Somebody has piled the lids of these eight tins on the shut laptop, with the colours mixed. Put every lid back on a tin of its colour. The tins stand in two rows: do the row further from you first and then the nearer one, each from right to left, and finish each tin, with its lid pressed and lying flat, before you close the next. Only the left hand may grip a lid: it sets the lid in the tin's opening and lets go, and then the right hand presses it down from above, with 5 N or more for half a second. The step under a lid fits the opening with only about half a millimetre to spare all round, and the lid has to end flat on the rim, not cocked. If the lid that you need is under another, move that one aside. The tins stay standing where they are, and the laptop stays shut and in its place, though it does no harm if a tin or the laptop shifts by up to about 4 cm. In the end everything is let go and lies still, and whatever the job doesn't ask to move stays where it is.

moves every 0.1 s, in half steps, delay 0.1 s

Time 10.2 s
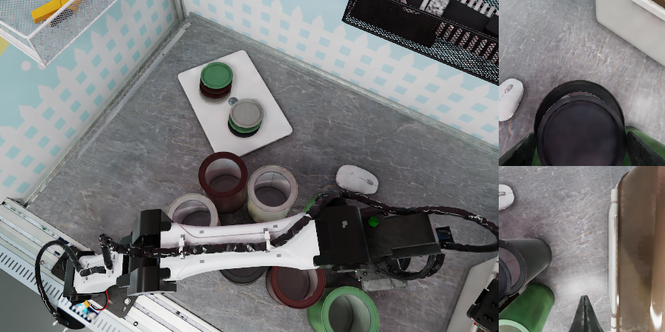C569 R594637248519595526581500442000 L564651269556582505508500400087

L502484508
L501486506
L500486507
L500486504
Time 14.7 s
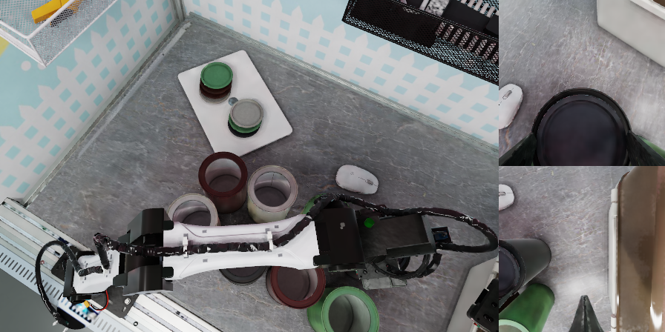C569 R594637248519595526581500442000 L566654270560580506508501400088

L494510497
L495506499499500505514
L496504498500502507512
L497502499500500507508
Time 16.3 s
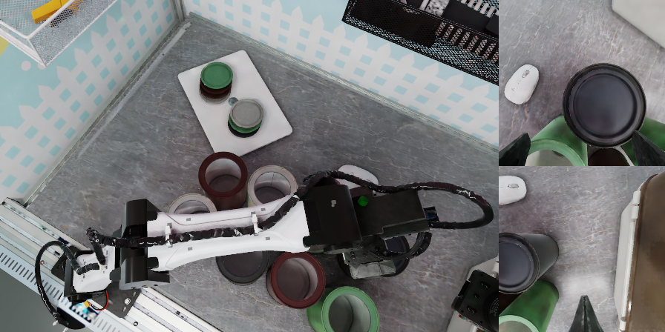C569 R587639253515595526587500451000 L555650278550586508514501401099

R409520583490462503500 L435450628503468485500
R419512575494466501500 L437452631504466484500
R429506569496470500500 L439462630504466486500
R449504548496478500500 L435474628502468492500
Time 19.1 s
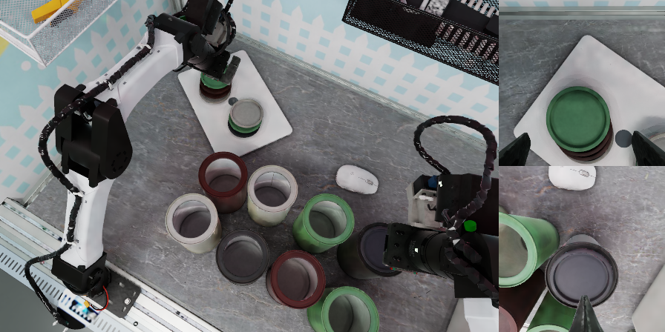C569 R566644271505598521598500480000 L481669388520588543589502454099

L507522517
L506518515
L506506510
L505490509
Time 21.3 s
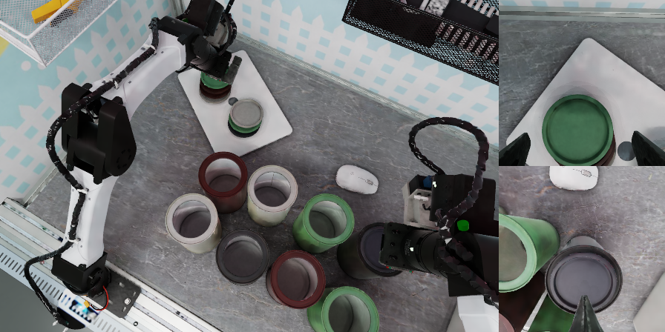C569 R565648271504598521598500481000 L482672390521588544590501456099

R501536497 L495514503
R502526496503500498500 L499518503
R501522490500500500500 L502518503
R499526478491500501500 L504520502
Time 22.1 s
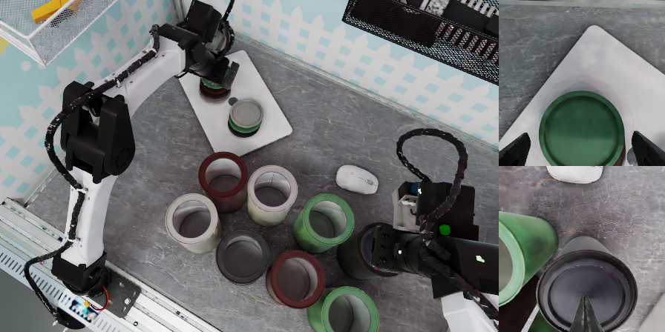C569 R564654271504598521598500482000 L480678390520588542590501456099

R492564442466500506500 L505508504
R492564442466500506500 L504508502
R492562442466500506500 L504506502
R492562442466500506500 L504504502
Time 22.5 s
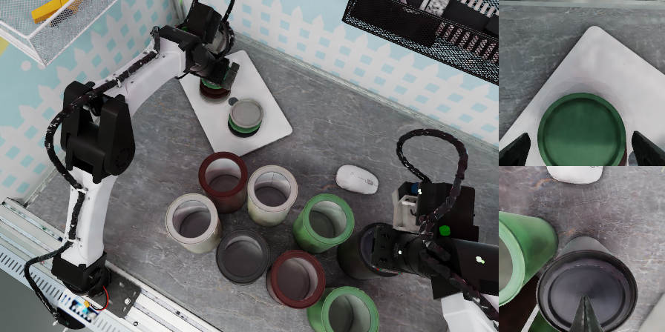C569 R564654271504598522598500482000 L480678390520588543590501456099

R492562442466500506500 L504504502
R496550456474502503500 L503504501
R498536469483500503500 L503504501
R500522479491500501500
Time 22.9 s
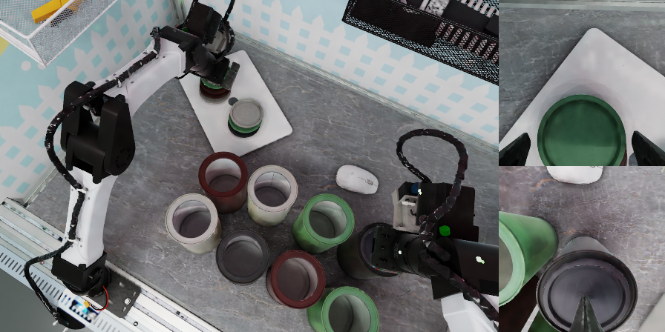C569 R564654271504598522598500482000 L481679391521588544590501456099

R501510490497500499500
R500510488
R502512487
R502512487
R502512487
R502512487
R500512488
R500512488
R500512488
R500512488494502501500
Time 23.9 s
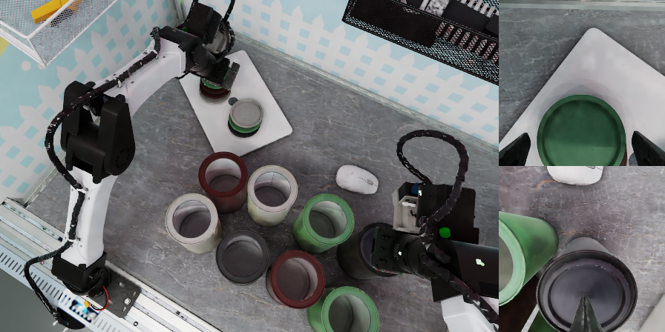C569 R564654271505597523598500482000 L481679391521588544590501456099

R500510488493502500500
R500510488493502500500
R500510488493502500500
R500510488493502500500
R502500492496502500500 L500504500
R502488496497502499500 L500506500
R502484496 L499508498
R502480499 L499508498
R503460501 L500508500
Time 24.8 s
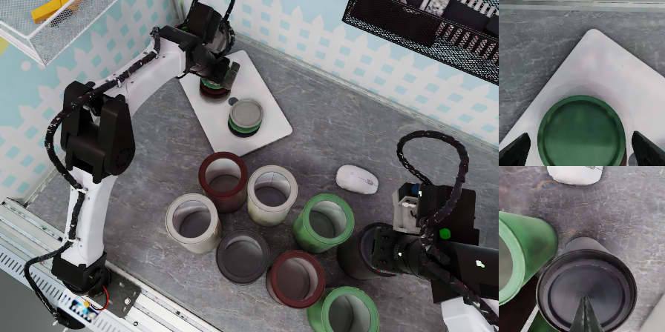C569 R565654271505597522598499482000 L481678391521587544590501456099

R502444503 L499510498
R501424502507502500500 L499510498
R501412497511502498500 L499508498
R499420478513502499500 L498510497
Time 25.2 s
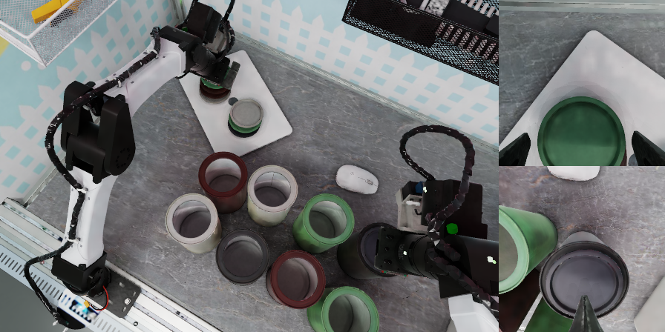C569 R565649270505598519598499482000 L481678391521587544590501456099

R498424460515504498500 L498510497
R496434442520504498500 L498510497497500502495
R495444431521504497500 L498506497498500501495
R497456430520506498500 L498504497498500501494
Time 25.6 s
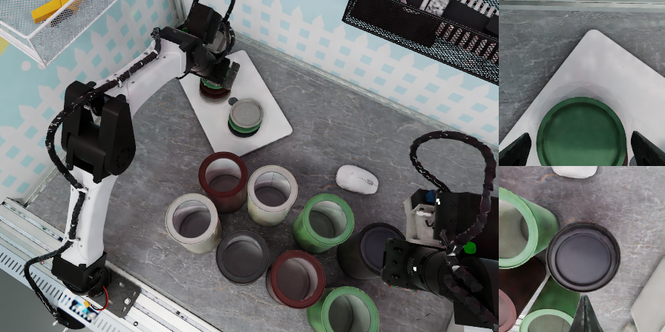C569 R563643263505597522598499482000 L481679391521587544590501456096

R502462439520506498500 L498498497498500501494
R503466457518506499500 L499494498500500500494
R504468470517504497500 L499492498500500500494
R502470487515504498500 L496474493501500502494
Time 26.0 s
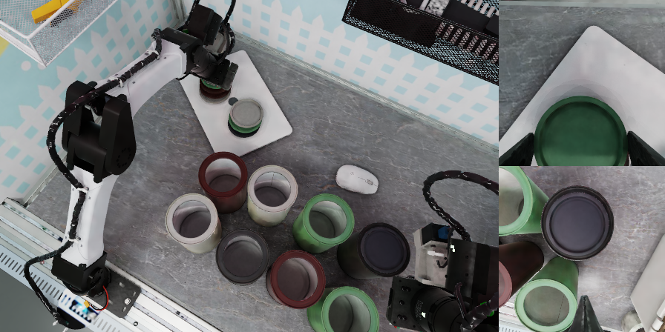C569 R563640252507596526598499479000 L481680391521588543590501456088

R502474496513502499500 L493456488501500502494
R504474502513502499500 L494418469501502502495
R503474505513502499500 L494378450501504502495
R503474505513502499500 L504342424503510501507
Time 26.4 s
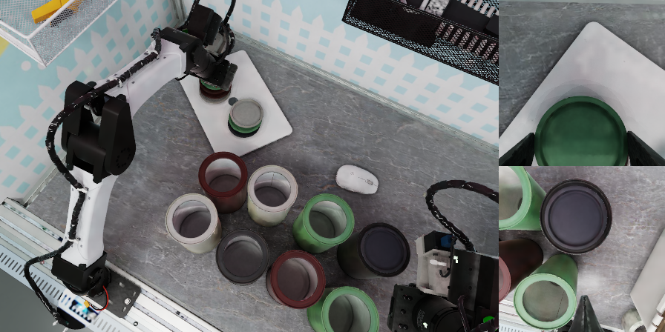C569 R563640250507596526598499479000 L479678388519590540589501455087

R502472508513502499500 L515312410506514499500
R502472508513502499500 L536316391507522496500
R502474508513502499500 L546338376505526497500
R503478510511502498500 L554380362500530500500
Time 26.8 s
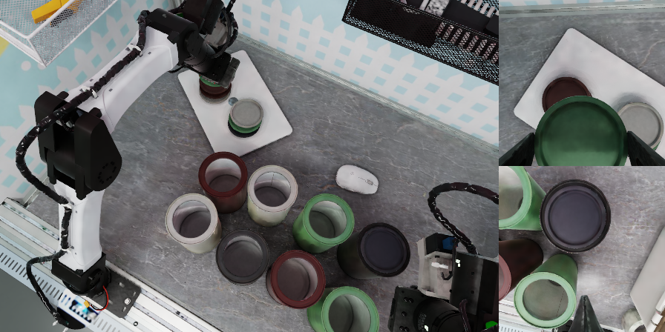C569 R563639249507596528598499479000 L484658376523589540586501448087

R503482512509500499500 L561412354498532501500
R503488512 L565446349497534502500
R501494509 L566466351495534503500
R499498505 L568472359497534502500
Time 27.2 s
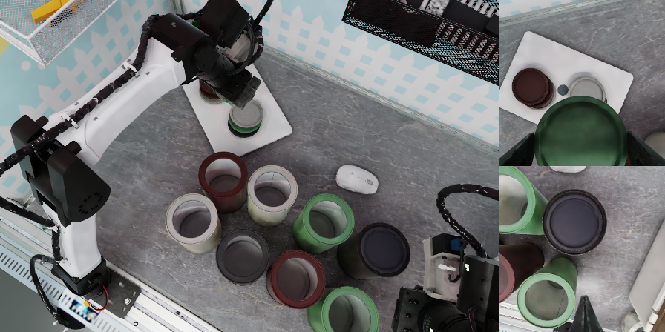C569 R564637250508594532598499478000 L496647354529589534575501433087

L570470365500534500500
L570468365502532499500
L568464366502532499500
L567462369502530499500
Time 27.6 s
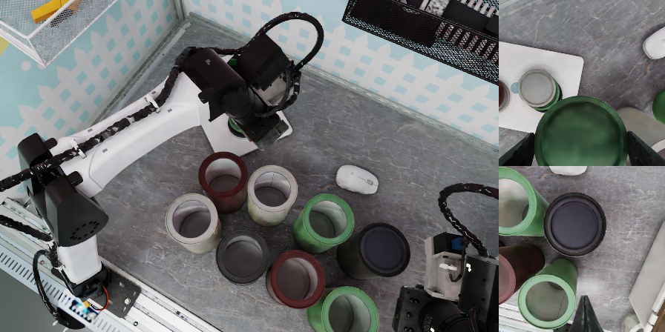C569 R564637251508594532598499478000 L511648332533591524558501419087

L567464371502530499500
L569462375501528497500
L573462379502528496500
L571476387502526499500
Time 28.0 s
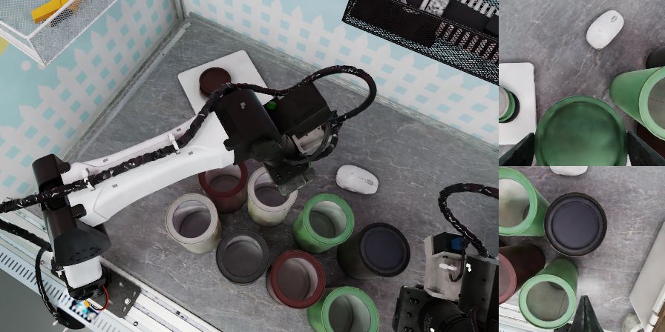C569 R564637251508594532598499478000 L524645309537591516540500408087

L566492390500524504500
L552502410500518507500
L541500428501514506500
L522500457502508503500
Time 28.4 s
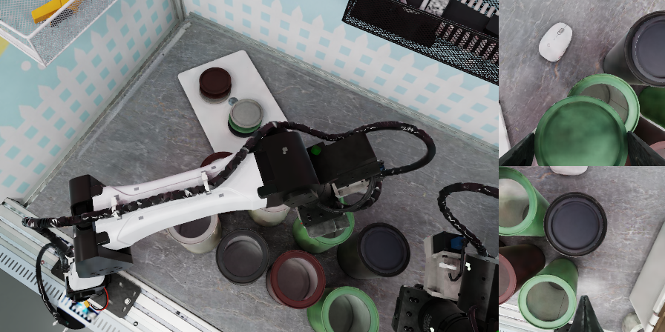C569 R564637251508594532598499478000 L537645289539592509523500403087

L509502479
L498506497
L496512505
L497512506
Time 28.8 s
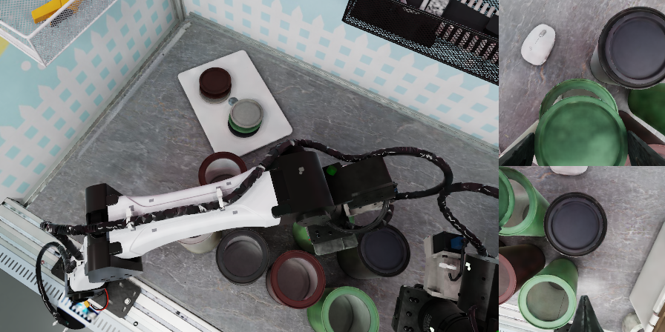C569 R564637251508594532598499478000 L539647284537592507518500402087

L501502509502496496500
L505488509503496494500
L504484507503496494500
L501482506503496494500
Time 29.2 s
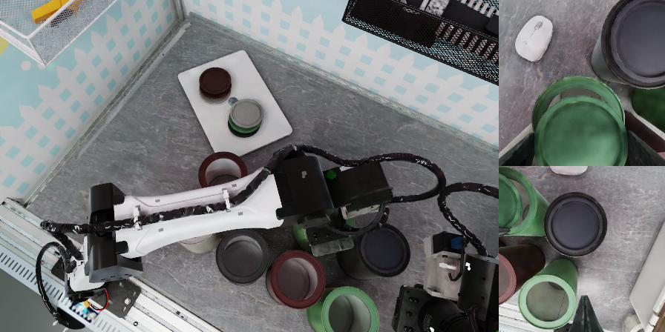C569 R564637251508594532598499478000 L539651284536593507518500402087

L500484504503496494500
L499484505503496494500
L499480505503496494500
L499474505503496494500
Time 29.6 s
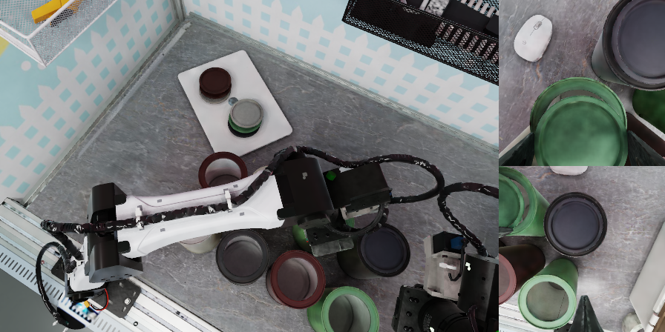C569 R564637251508594532598499478000 L539652284535593507519500402087

L500472504503496494500
L499474503501498495500
L499480503
L500486500
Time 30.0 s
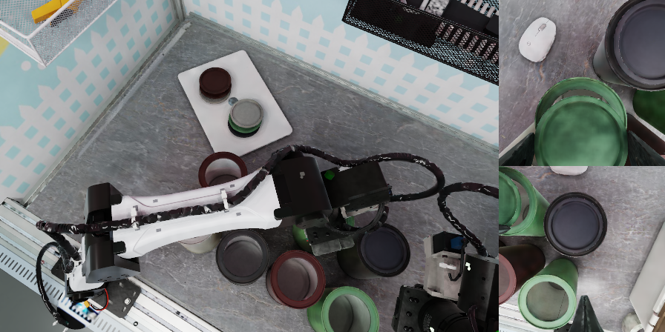C569 R564637251508594532598499478000 L538650285537593508520501402087

L502492499
L502496499
hold
hold
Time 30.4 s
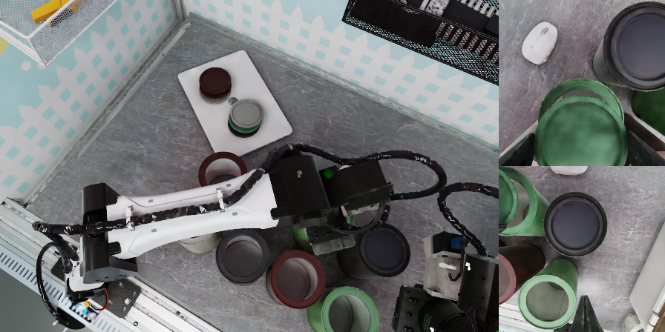C569 R564637251508594532598499478000 L539649285538592509520501402087

L497504499
hold
L497504499
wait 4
L500502500499500503500
L500502500499500505500
L502502499500500507500
L504514500498500508500
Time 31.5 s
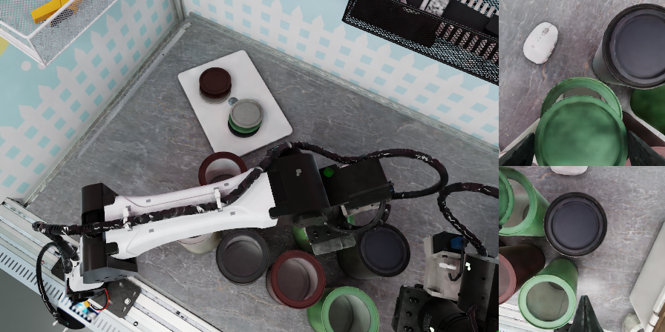C569 R564637251508594532598499478000 L539645285540591509520501402087

L504536500497500511500
L505554501498500513500
L513558502497500511500
L513556502498500508500
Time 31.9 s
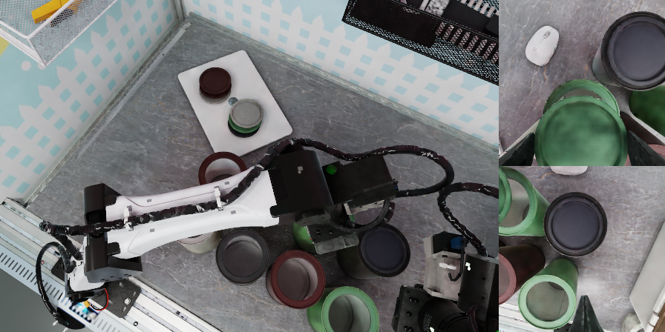C569 R564637251508594532598499478000 L539646285538592509520501402087

L513558502500500507500
L513556502499500505500
L511556503
L511550503
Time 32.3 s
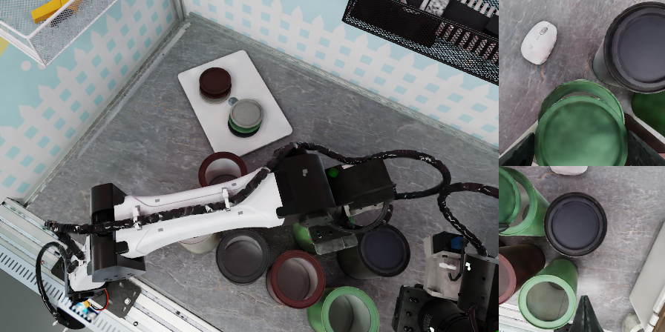C569 R564637251508594532598499478000 L540650285537593508520501402087

L510546501
L510538501
L511532503
L511532503
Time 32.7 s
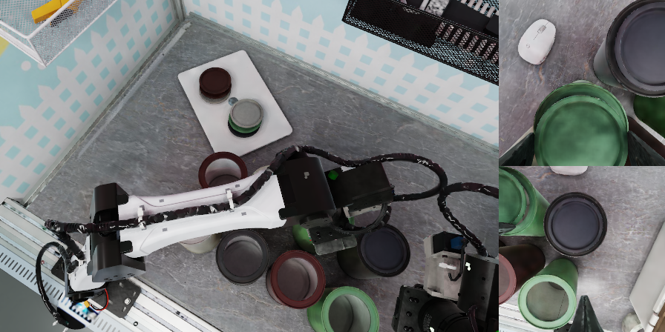C569 R564637251508594532598499478000 L540652285537593508520501402087

L513532502
L513532502
L513532502
L511528503
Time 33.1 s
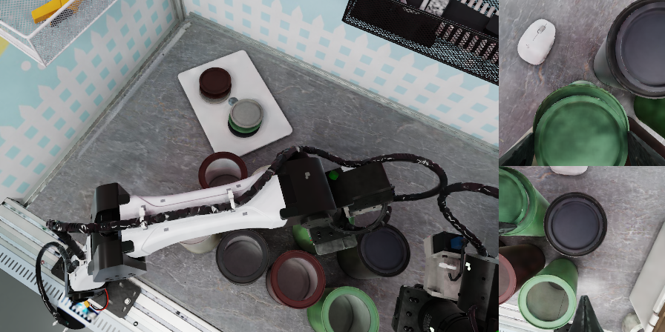C569 R564637251508594532598499478000 L540652285536593508520501402087

L511526503
L510522501
L507514500
L503510501
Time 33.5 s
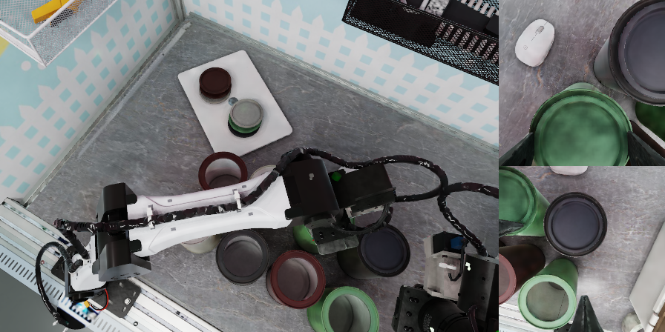C569 R564637251508594532598499478000 L542654285536593508520501402087

L500508500
L500506500501500502514
L497504499501500502513
L495502499501500502509
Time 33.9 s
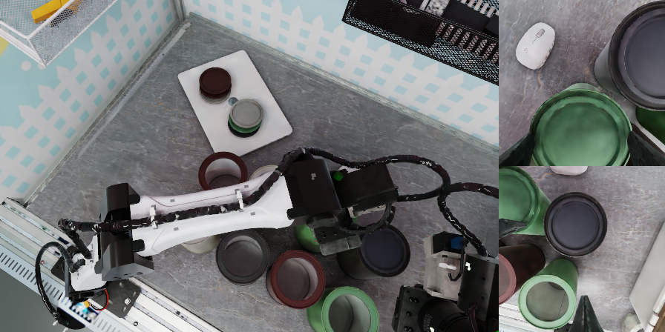C569 R564637251508594532598499478000 L543654285537592509520501402095

L495500499
L492488498
L489476497
L486458499
L479444500
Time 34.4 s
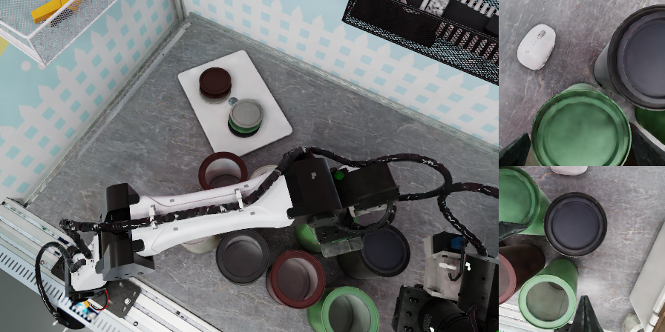C569 R564637251508594532598499478000 L543652286538592509520501402099

R498502504 L470450513499496503500
R495502507 L458462524499492505500
R483506526497494499500 L443484556499484505500
R470510548496490500500 L434484582499478503500
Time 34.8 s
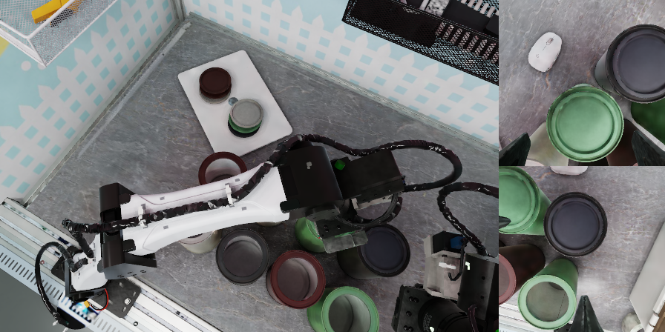C569 R563637251508594532598499479000 L542646288539592510522501402099

R449516580494482501500 L424480609501472497500
R438522601492480502500 L423466623504468491500
R429522617493478500500 L423460630505466485500
R425522622495476499500 L426464631507466484500
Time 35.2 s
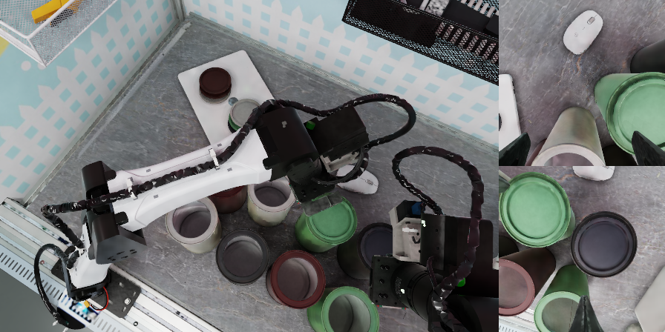C569 R553640266502597526600500493000 L529649309533593516540501409099

R432520611496480500500 L429486629507468484500
R442518596497482499500 L430508626508470486500
R459514565495488499500 L436530620508470486500
R469512539495490499500 L441540617510472485500
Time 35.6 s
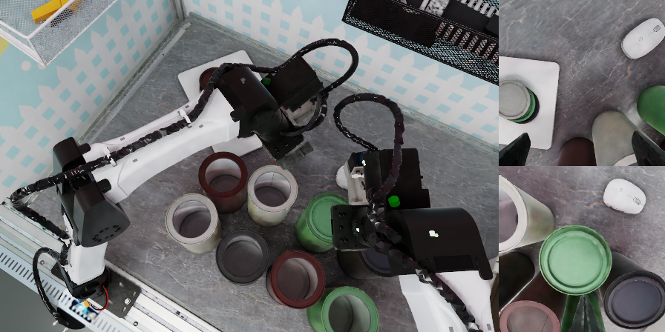C569 R544643282499597525600500504000 L518653329531592522557501418099

R483508514495494499500 L449542615513474483500
R491508501495496499500 L453542618513474483500
R495508496495498499500 L460542611514476485500
R495508496 L466548605514478488500
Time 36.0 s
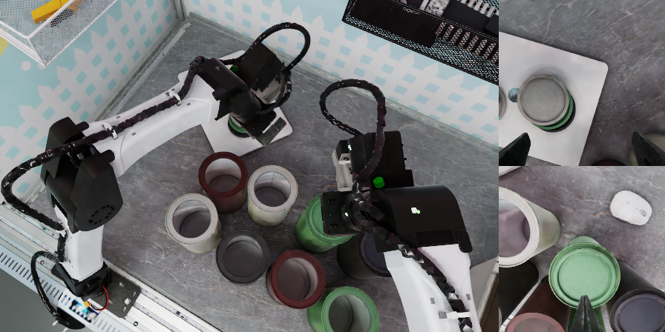C569 R541643286499597525600499506000 L507664348529591530570501428099

R494510497 L477556576509484492500
R495510499 L483552551504490495500
R496508498 L492532526504496495500
R499504498 L498514513504498495500
